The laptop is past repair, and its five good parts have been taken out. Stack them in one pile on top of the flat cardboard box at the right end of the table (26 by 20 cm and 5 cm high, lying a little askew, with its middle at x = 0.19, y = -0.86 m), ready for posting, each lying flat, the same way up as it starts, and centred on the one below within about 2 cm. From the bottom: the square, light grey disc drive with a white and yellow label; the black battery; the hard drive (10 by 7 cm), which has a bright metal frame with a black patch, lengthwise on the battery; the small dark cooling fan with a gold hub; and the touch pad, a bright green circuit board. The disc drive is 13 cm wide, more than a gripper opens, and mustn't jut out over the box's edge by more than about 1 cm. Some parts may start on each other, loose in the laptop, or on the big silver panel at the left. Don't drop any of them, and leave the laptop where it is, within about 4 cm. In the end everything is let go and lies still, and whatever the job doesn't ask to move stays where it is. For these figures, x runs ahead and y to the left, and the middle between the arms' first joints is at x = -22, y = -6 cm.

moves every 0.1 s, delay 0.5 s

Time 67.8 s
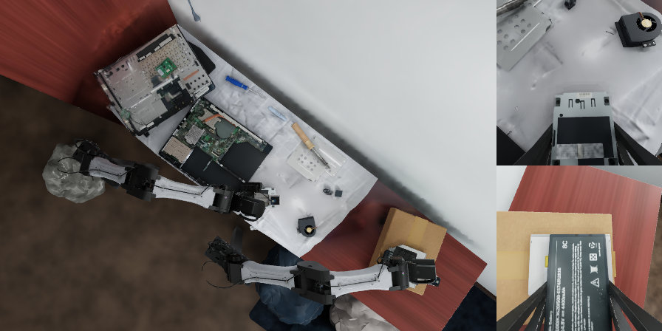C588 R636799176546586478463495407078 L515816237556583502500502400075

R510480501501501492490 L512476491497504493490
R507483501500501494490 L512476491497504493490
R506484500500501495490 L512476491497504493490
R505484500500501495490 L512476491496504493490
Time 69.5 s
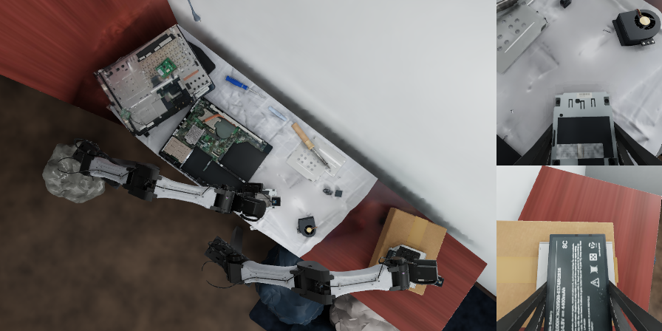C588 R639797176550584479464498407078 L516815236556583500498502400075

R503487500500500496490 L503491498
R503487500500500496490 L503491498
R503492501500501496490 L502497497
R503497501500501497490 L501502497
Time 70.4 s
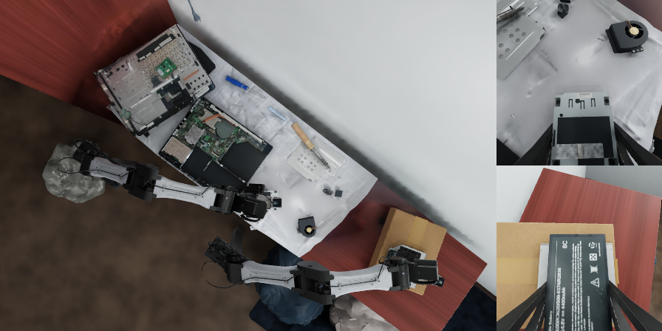C588 R640797176551583479464498407078 L518814235558582498496500400075

R502498500500500497490 L501501497
R500500500 L501502497
R499502500 L500505497
R496501501500501500517 L499504497499501499521
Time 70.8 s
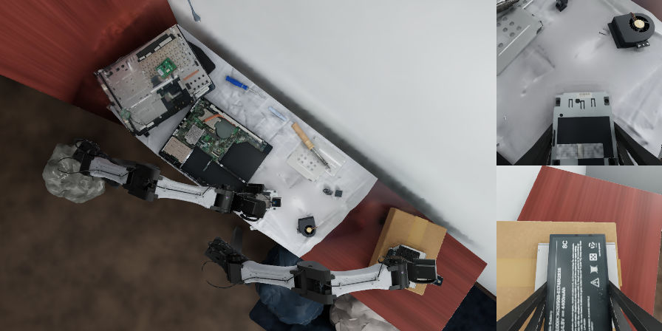C588 R640799176551583479464498407078 L517817235558582498496500400075

R495501501500501501517 L498503498499500500521
R494501501500500501514 L497503498500500500517
R491504500500500503500 L496504499
R489506500500500504500 L495505499
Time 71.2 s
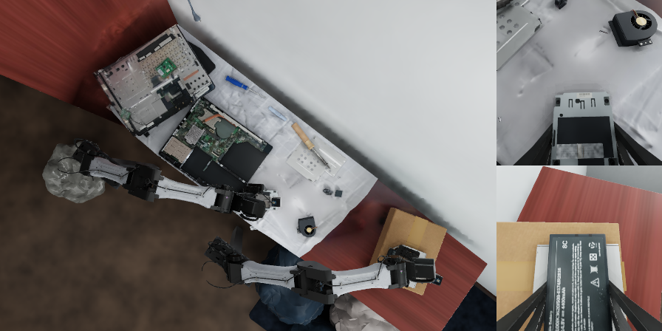C588 R641800176553582479464499407078 L517818235559581498496500400075

R488509500500501506500 L495505499
R487511500500501506500 L494506500
R487512500500500507500 L494505500
R487512500500500507500 L494505500
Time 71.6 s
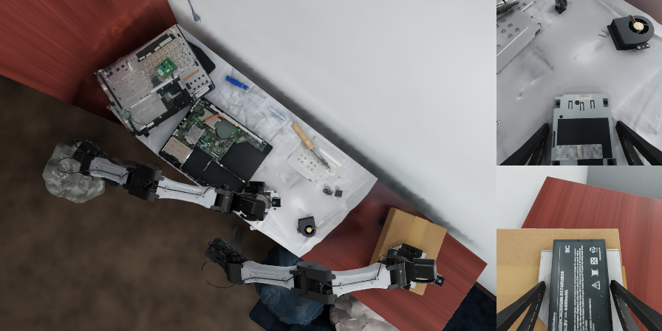C588 R643799176557580479464501407094 L518818234560580497496500400094

R487512500500500507500 L494506500
R487512500500500507500 L494505500
R487512500500501507500 L494505500
R487512500500500507500 L494505500
R487512500500500507500 L494505500
R487512500500500507500 L494505500
R487512500500501507500 L494505500
R487512500500501507500 L495504500
R487511500500500506500 L495503500
R488511500500500506500 L495503500
R488511500500500506500 L495503500
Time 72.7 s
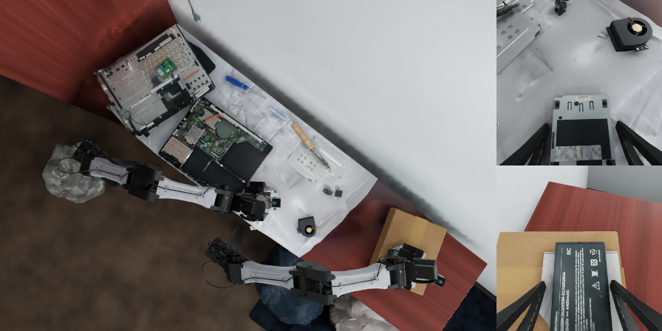C588 R644798176558579479464502407094 L519818234561579497496500400094

R489509501500500506500 L495503500
R489509501500500506500 L495503500
R489509500500500505500 L495503500
R489509500500500505500 L495503500
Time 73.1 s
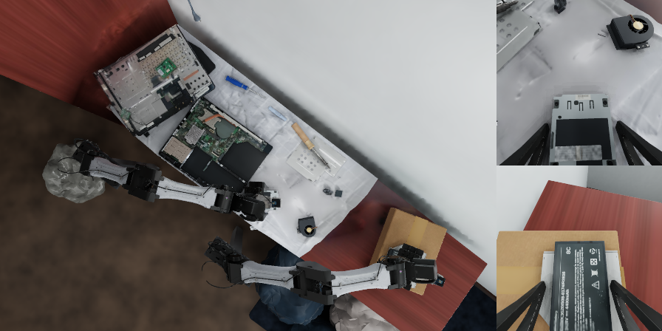C588 R643798176557579479464501407094 L518818234561580497496500400094

R489509501500500505500 L495503500
R490508501500501505500 L495503500
R490508501500500505500 L495503500
R490508500500500505500 L495503500
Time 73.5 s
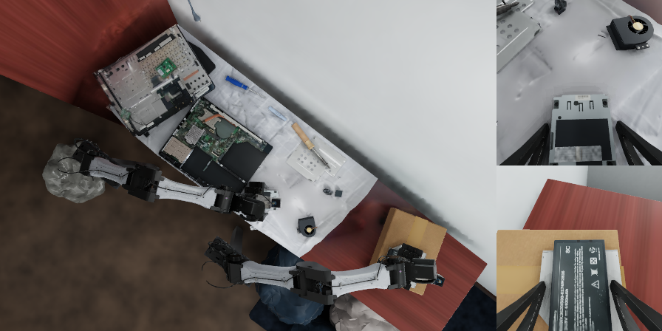C588 R643798176557579479464501407094 L518818234561579497496500400094

R490507500500500505500 L495503500
R490508501500500505500 L495503500
R490508501500500505500 L496503500
R490508501500500505500 L492491500
R490507501500500505500 L488479500
R490508501500500505500 L478465510500499503500
R491507500500501505500 L473451519499497501500
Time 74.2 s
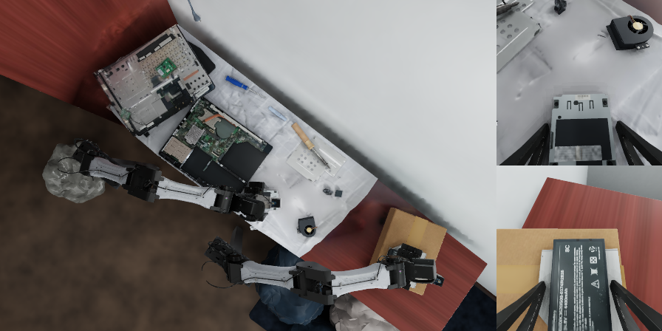C588 R643799176557580479464501407094 L518818234561579497496500400094

R488495501500501504500 L467451535499494499500
R484483502500500504500 L465459547499491497500
R472470508500500504500 L465471559500488497500
R460461513500499503500 L468478563500487496500
R444472521500498503500 L470479561500487495500
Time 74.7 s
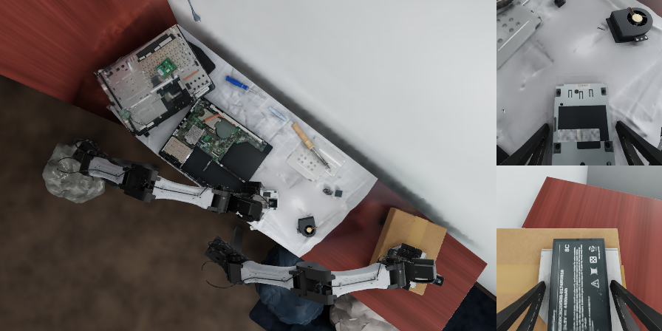C588 R643799176556580479464501407094 L513815235558582498495501400094

R434490529500496503500 L470476559500487494500
R432506532500496503500 L470472558500487493495
R438511532500496502500 L470472559501487493495
R442509530500497500500 L469473559501488494495
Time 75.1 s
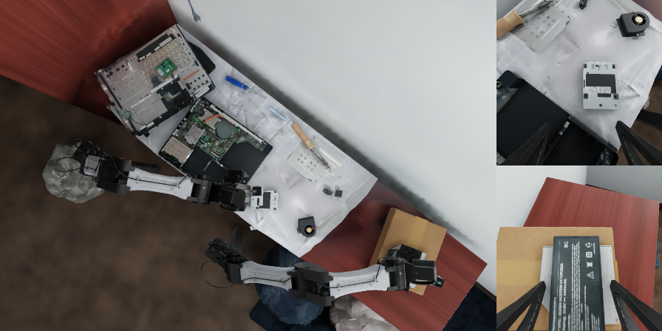C588 R639793176556580479464500407094 L498805248556583502502501400094

R442506528500497499500 L468476559502488495500
R441506527500497499500 L467478559502489496500
R440508527500498499500 L465480557502490497500
R440511527500498500500 L464481557502491497500
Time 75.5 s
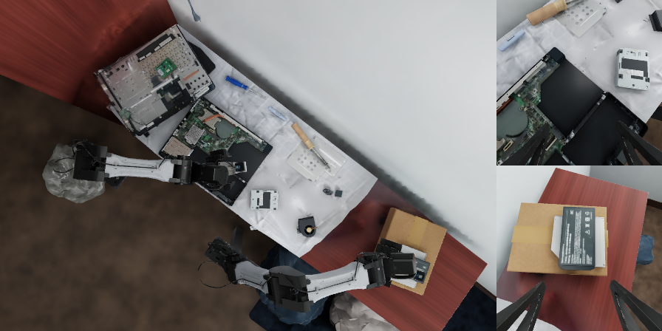C588 R618786185554582482469499405094 L485800266555583509514502401091

R438515526499498501500 L462482556501491498500
R437516524499498501500 L460484554501492500500
R436516522499499501500 L459486553501492500500
R436516521499500501500 L458489552501493501495
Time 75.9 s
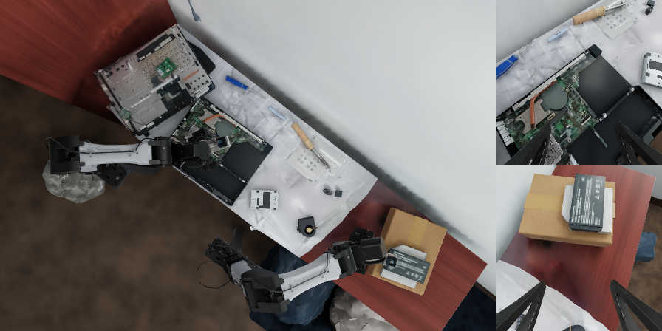C588 R598787195556582486476500403094 L473794284556581518528502404089

R436517521498500502500 L457492552500493501495
R434519518497501503500 L457493552500493501495
R432521515496501504500 L457495551500494501500
R431521511495502504500 L458497550500494501500
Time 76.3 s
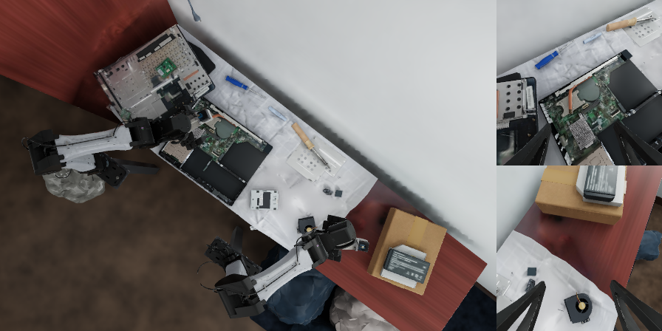C588 R578788206558581490483501402094 L460787304556578527541502409089

R431521509495503504500 L459498550500494501500
R432521507494503503500 L459499551500494501500
R433520505493504502500 L460499552501495500500
R435520503492504501500 L469504547501496500500
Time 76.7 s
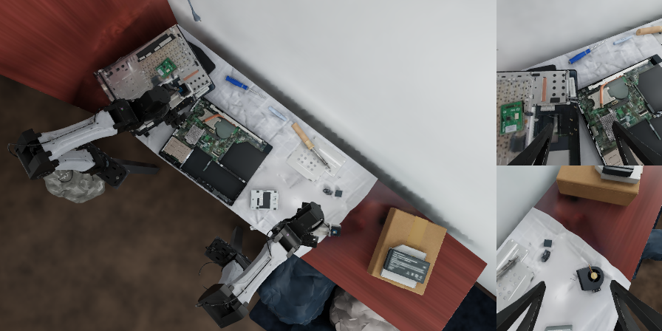C588 R559790218560580497490504401094 L446784322552578535552503415083

R438520502491505501500 L479509543501498499500
R451523499491506500500 L495513530
R463523499493506498500 L506512522502502497500
R484524491493507497500 L510505515503502497500
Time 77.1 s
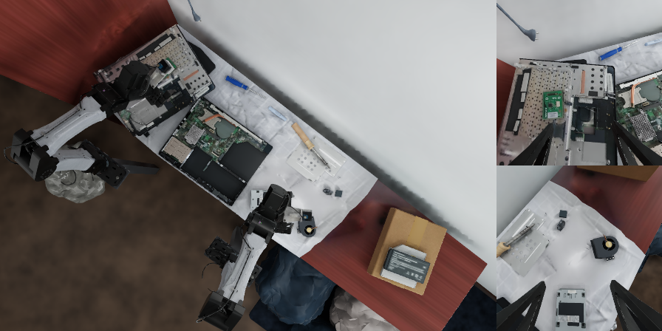C588 R537793229559581504498506400094 L430784340546579541562504421082

R498525487493506497500 L508502511503502497500
R506518485493505497500 L506501508502501498500
R506515484492503497500 L504501507
R506511484492502497500 L503502505
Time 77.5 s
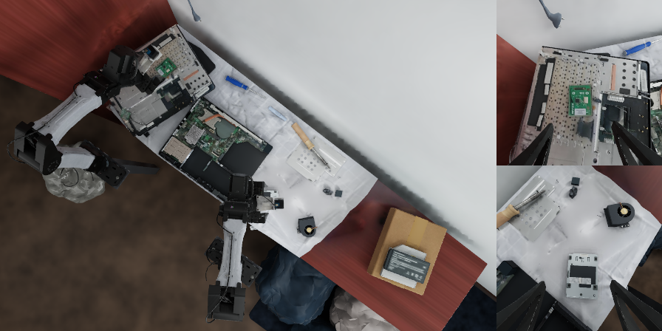C588 R516798236556583505501506400094 L421789350542580542566504425082

R505510483491502497500 L503502506
R505510482490502497500 L503502505
R505509482490502497500 L503503505
R505509482490502497500 L503502506
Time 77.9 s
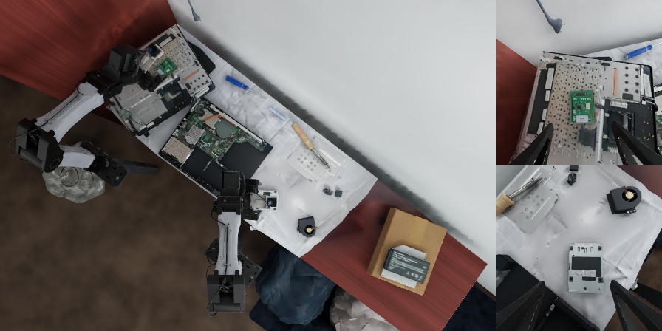C588 R512803238556583505498507400094 L423790352544579543565505425082

R505509482490502497500 L502503505
R505509482490501497500 L502503506
R505509482490501497500 L503502505
R505509482490501497500 L503503505
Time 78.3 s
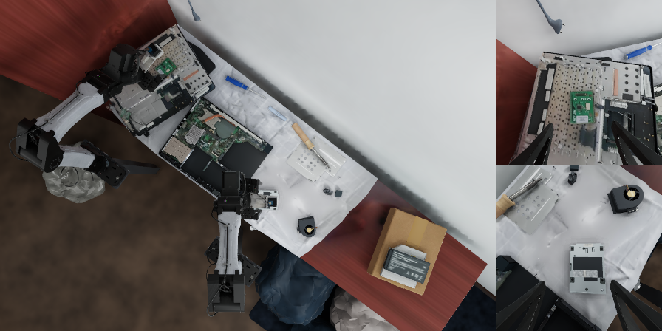C588 R513803238556583505498508400094 L423789352544579543565505425082

R505509482490501497500 L503503505
R505509482490501497500 L502503506
R504508483490501497500 L502503506
R503506485491501497500 L502503505
R503506485492501498500 L503503505
R503506485492501498500 L503503505
R503505486492501498500 L503503505
R503505486492501498500 L502503505
R503505486492501498500 L502503505
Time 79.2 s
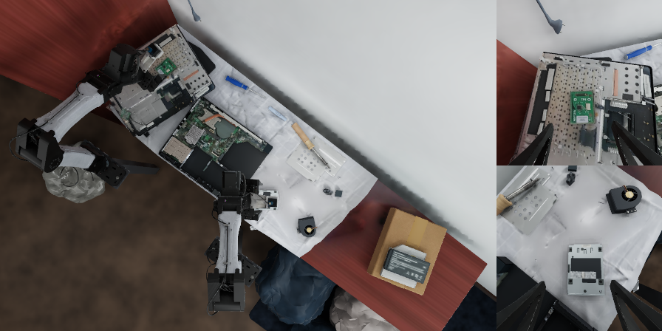C588 R513804237557582504497507400094 L423789352544579543565505425082

R503505486492501498500 L502503505
R502505486492501498500 L503503505
R502505487493501498500 L503503505
R501503490495501499500 L503502504
R501502492496500499500 L502501504
R501502493497500499500 L502501504
R501502494497500499500 L502501504
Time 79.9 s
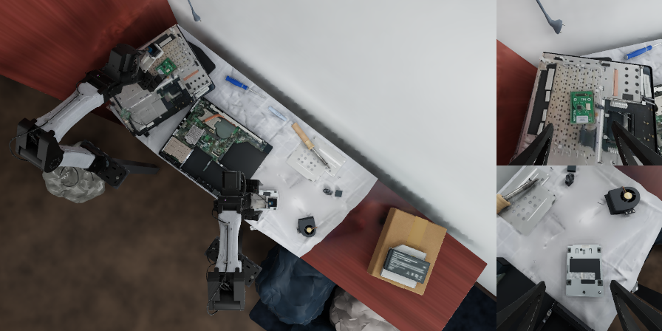C588 R513804237557582502497505400094 L423789352544579543565505425082

R501502494 L503501504
R500501495 L503501504
R500502495 L502501503
R500502495 L502499503
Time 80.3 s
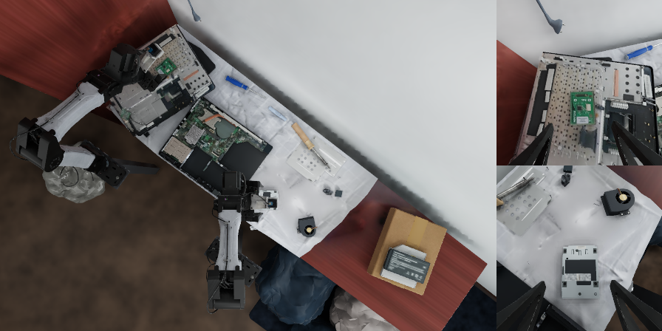C588 R514805235558582500497502400094 L423790352544579543565505424082

R500502495 L502499503
R500502495 L502499503
R500502495 L503501504
R500501496 L505504505
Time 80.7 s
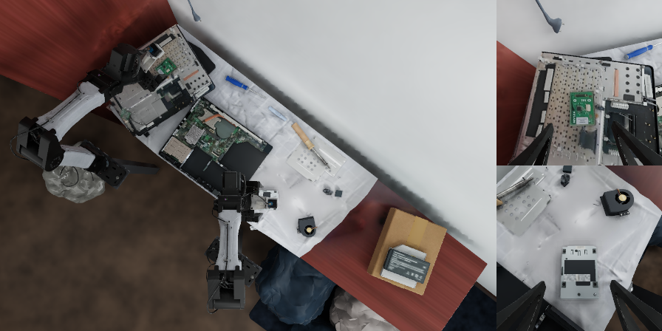C588 R514805235558581499497502400094 L423790352544579543565505424082

R500501497 L506506506
R500500498 L506507506
L506506506
L506506506
L507507506
L507508506
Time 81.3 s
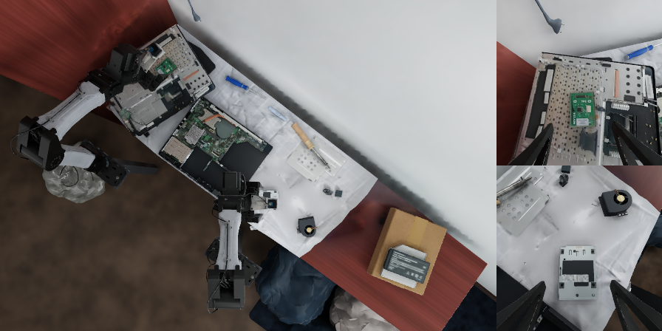C588 R514805234558581498496500400094 L424791353544579543565505424082

L507508505
L506508504
L505508504
L504509504
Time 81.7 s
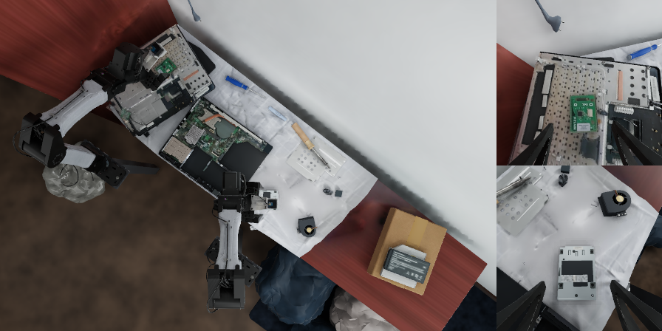C588 R514805234559581498496500400094 L425793354544579543565505424082

L504511503
L503512503
L503511502
L502511503
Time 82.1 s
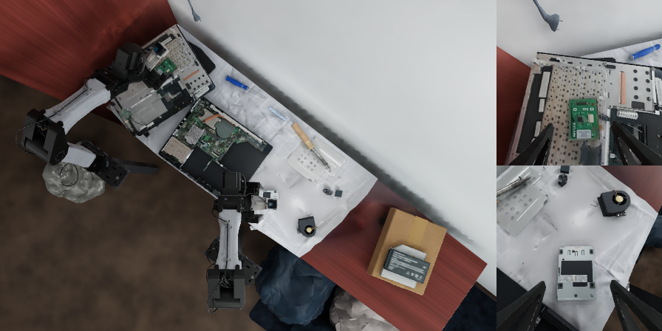C588 R514805234559581497496500400094 L426795355545578543565505424082

L502510503
L502511503
L502511503
L502511503
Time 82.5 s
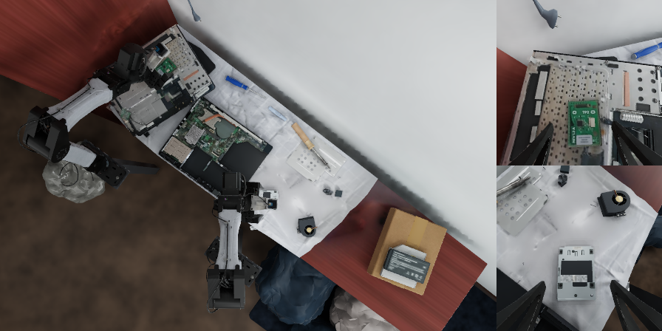C588 R514805234559581497496500400094 L426798356545579543565505424082

L502510503
L501510501
L500510500
L499510498
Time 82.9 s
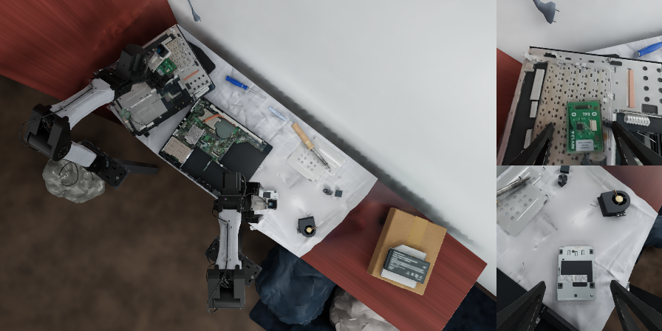C588 R514805234559581497496500400094 L427801356545579543565505424082

L499510498
L498510498
L498510498
L498510498
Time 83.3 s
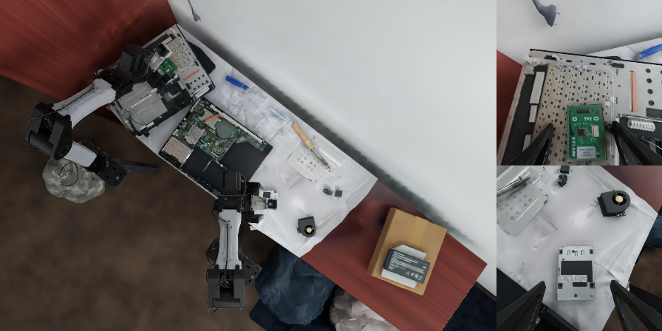C588 R514805234559581497496500400094 L427801357546577545565506424082

L498510498
L498510498
L498510497
L500500500500500500500
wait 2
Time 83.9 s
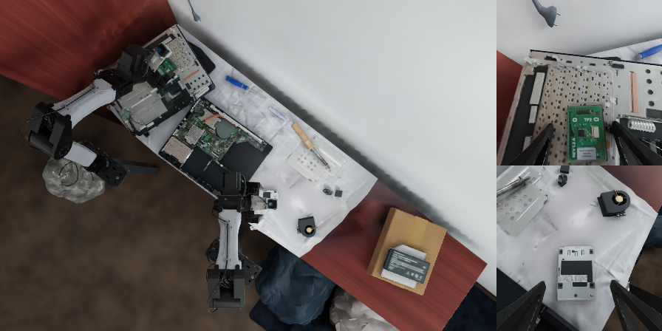C588 R514805234559581497496500400094 L427801357546577545565506424082

hold
L500501500500500500460
L500501500500500500460
L500501500500500500472
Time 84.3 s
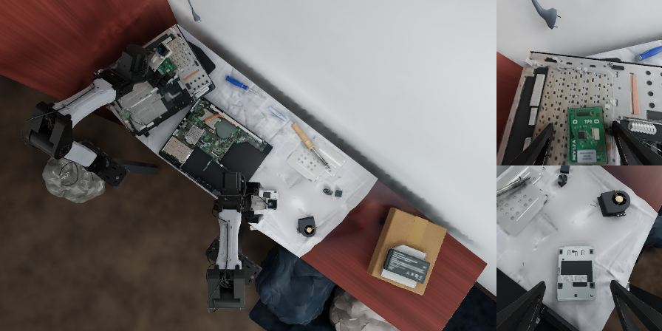C588 R514805234559581497496500400094 L428801358547576545565506424082

L500501499499500500487
L500501499499500500487
L500501499499500500487
hold
hold
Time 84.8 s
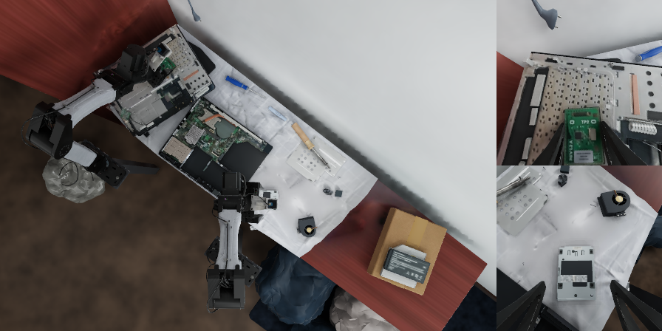C588 R514805234559581497496500400094 L428801358547576546565506424050

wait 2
R502503500
R503505500
R504507501
R505508502
R506509504
R505508504
R505508505
R505508505
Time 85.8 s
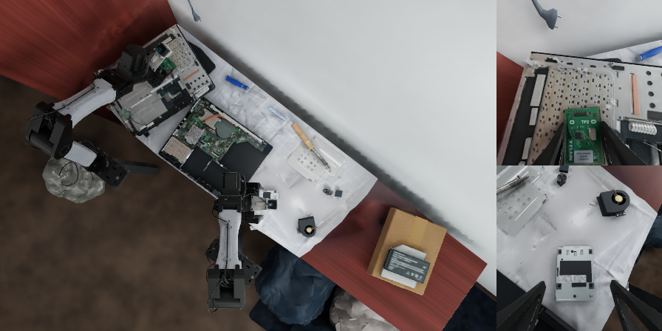C588 R514806233559581497496499400094 L428801358547576546565506424050

R505508505
R504509504
R504509505
R504509505
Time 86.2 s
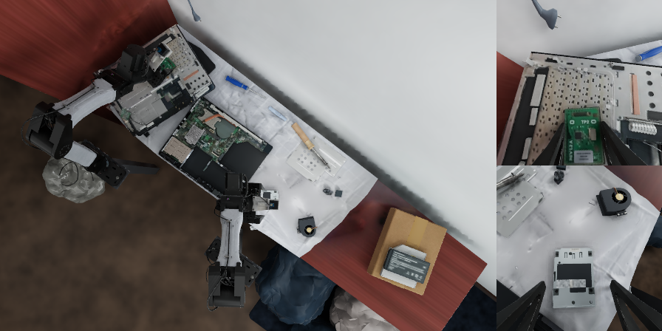C588 R515808233559581496495499400094 L428801358547576546565506424050

R503509505
R502510504
R502509504
R502509504
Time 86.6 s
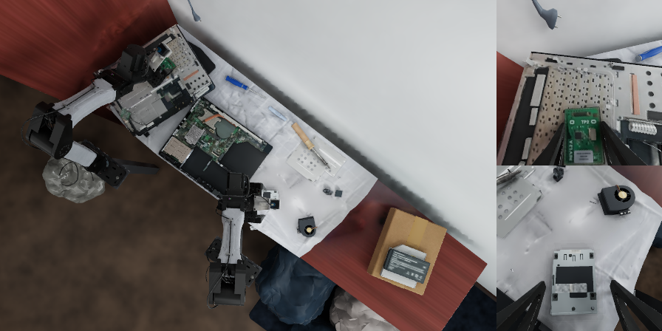C588 R516810233558581496495499400094 L428801358547576546565506424050

R502509505
R502509505
R501510504
R501510504
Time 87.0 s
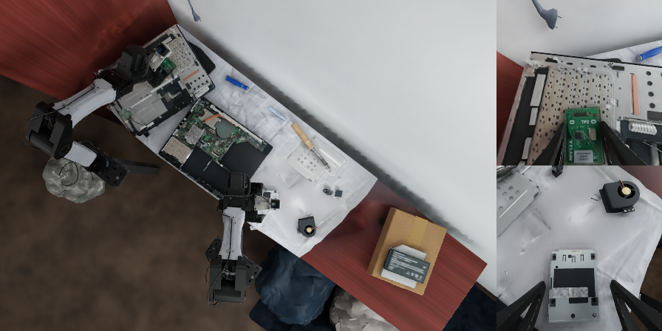C588 R517813233558581496496498400094 L428801358547576546565506424050

R501509504
R501509505
R502509505
R501509504
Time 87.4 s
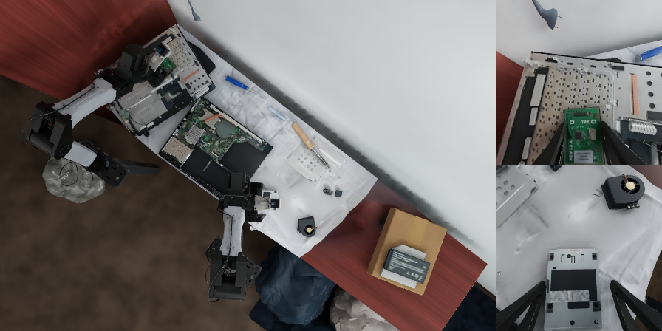C588 R517816233558581496496498400094 L428801358547576545565506424050

R500509502
R500500500500500500500
R500500500
hold
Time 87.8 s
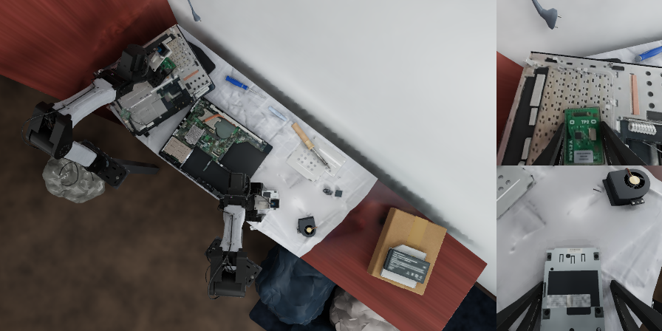C588 R517818233559581497496499400094 L428801358547576545565506424050

hold
R500500500500500500465
R500500500500500500465
R500501500500500500480
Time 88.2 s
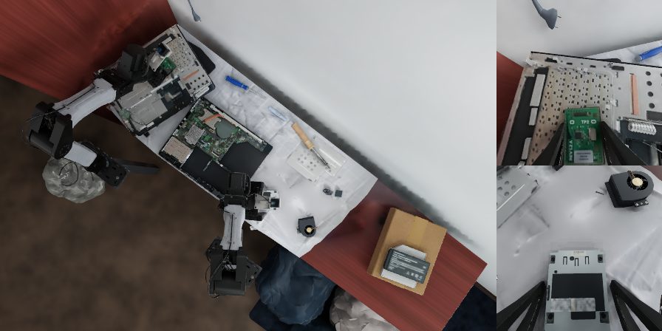C588 R518818234561579498496501400094 L428801358547576545565505424050

R499500500500500501485
R499501500500500501485
R499501500500500501485
hold
hold
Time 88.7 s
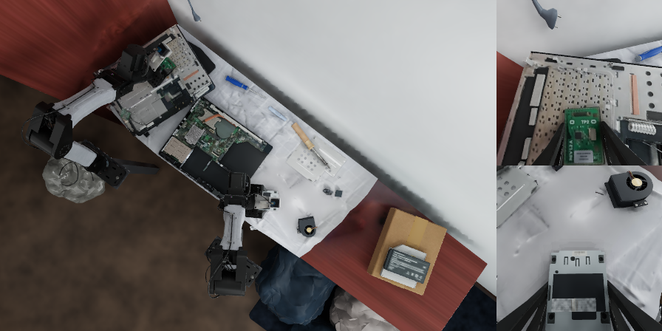C588 R518818234561579498496501400075 L428801358547576545565505424050

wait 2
R499488500 L500488500
R500475500 L500475500
R507457497 L501455498
R516443497502501500490 L503435498503500499490
R535449488502502499490 L516428486506503497490
R548462478499502499490 L529430472508506496490
R557475471497501500490 L538451457507507496490
R558480473497499500490 L539469452506507497490
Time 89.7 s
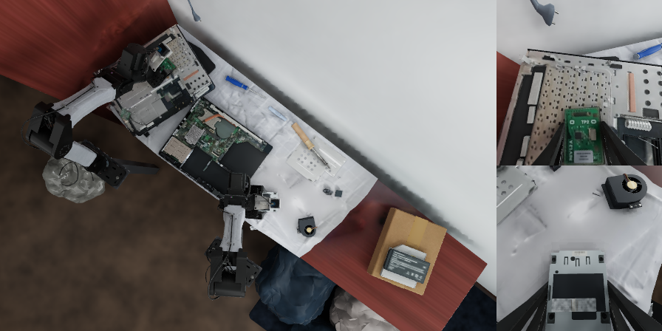C588 R518816233560580496495499400075 L428801356545579541564503423050

R558481479499497500490 L537478454506505497490
R560480484501496499490 L537481456507504496490
R563476489503495498490 L537484457507503496490
R568471493505495496490 L538485458507503495490
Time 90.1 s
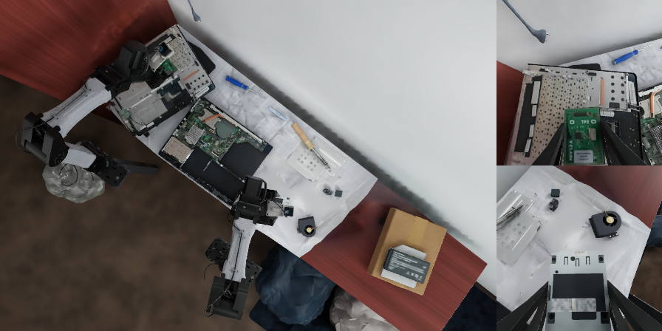C588 R530802228560580494487502401075 L433787348548580536559502419050

R571471495505495494490 L539488459507503494490
R572473493504495494490 L540491460506503493490
R572473492504496494490 L543496461506503493490
R574471491504497494490 L546498461506503493490
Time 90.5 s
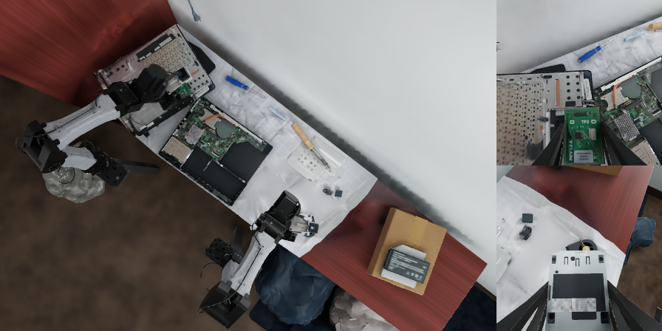C588 R547799213555582484480495402075 L447786328550582527547501412050

R576470490505497493490 L550496462506503491490
R576472488504498493490 L554490462506503489490
R575475486504498493490 L558484462506503487490
R575477485503499493490 L560483461505503486490
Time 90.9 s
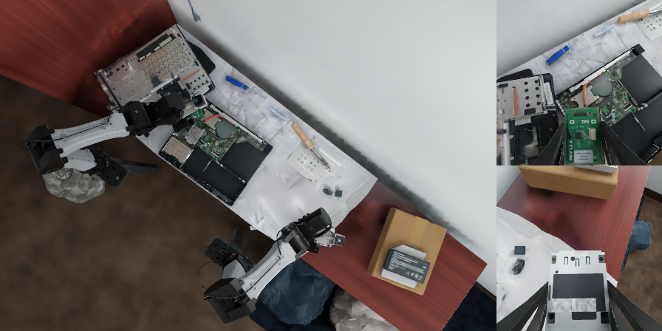C588 R566794205553583482476494403075 L457788309552583521536501407050

R573479484503499493490 L559484460504503486490
R573481482503499494490 L558487459504503487490
R572484480502500494490 L558487457503504487490
R572486479502500495490 L559487455503504487490
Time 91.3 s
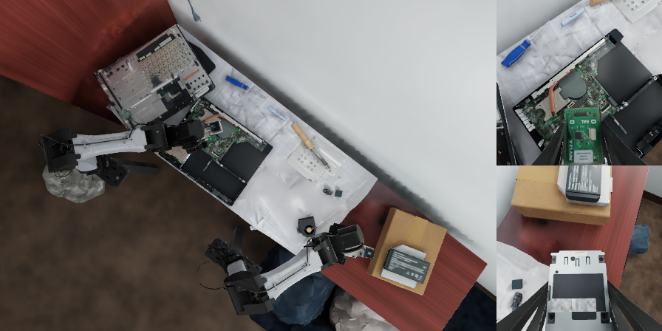C588 R587790197553583481472495404075 L467796291549586514526501403050

R570487479502501495490 L559487454502505487490
R568488480502501495490 L559488454502505488490
R558493483501500496490 L557489453501505489490
R548498487501499496490 L555491452501505490490
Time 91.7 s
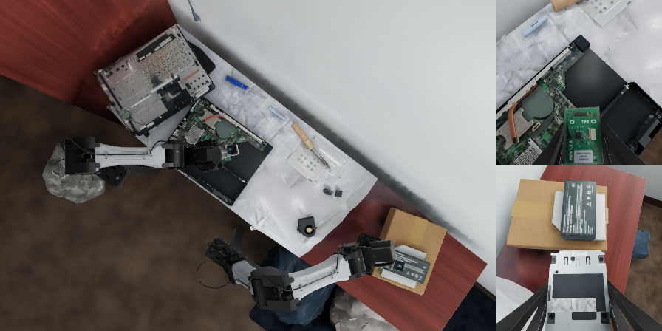C588 R608788188553582479468496405075 L480801274550586509516501401050

R533504493501498497490 L551492452501505491490
R524506498501497497490 L550493451501505492490
R516500501502497497490 L545496462501504492490
R514492503502497495490 L541498472501502493490
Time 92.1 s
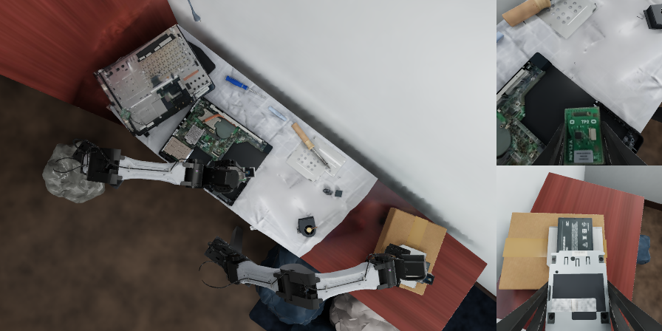C588 R630787179553582477464497407075 L495805257553585503506500400050

R514486504502498493490 L532499488501500494490
R514484503502498492490 L528497496501499493490
R514484503502498492490 L520491502501498493490
R514484503502498492490 L516484502501498492490
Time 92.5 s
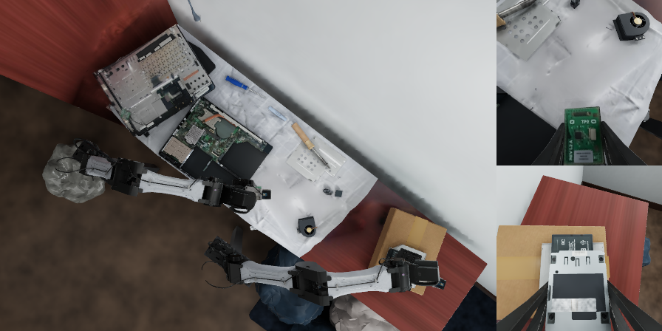C588 R638792175551583476463496407075 L509809239555584497496499400050

R514484503502498492490 L516479502501498491490
R514484503502498492490 L517477501501498490490
R514484503501498492490 L517477501500498490490
R514484503501499492490 L517477501500498490490
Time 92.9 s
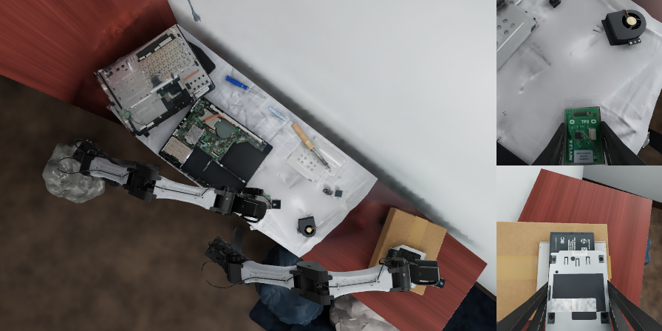C588 R638793176550584477464495407075 L515815233553584496494499400050

R513485502501499493490 L517478502501498490490
R511488502501499494490 L517478502501498490490
R509491502501499495490 L517478502501498490490
R507496501501500496490 L517478502500498490490
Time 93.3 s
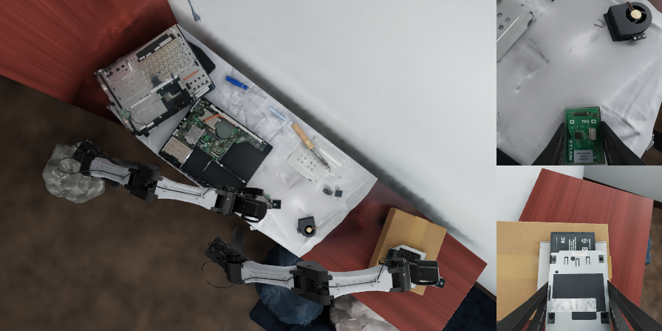C588 R638793176550584477464496407075 L515816233552585496494499400050

R507496501501500496490 L517477501500498490490
R507496501501500496490 L517477501501498490490
R507496501500500496490 L517478501501498490490
R507496501500500496490 L517477502501498490490
